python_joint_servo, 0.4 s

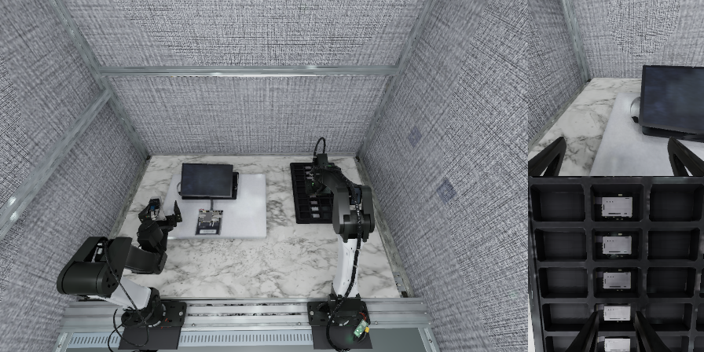R joints 1 123 90 -38 0 2, 484 -292 34, 33 0 -94, 0 -100 -1, 33. L joints -1 89 9 74 -13 5, 354 335 137, 97 21 -11, 20 -98 -10, 93. Camera -122 -59 902, 63 0 -78, -1 -100 0
right.servo_j([0.024, 2.149, 1.579, -0.658, -0.003, 0.033])
right.gripper.move(0.033)
left.servo_j([-0.023, 1.553, 0.154, 1.290, -0.230, 0.079])
left.gripper.move(0.093)

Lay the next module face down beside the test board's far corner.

right.servo_j([0.024, 2.190, 1.577, -0.650, -0.004, 0.033])
right.gripper.move(0.032)
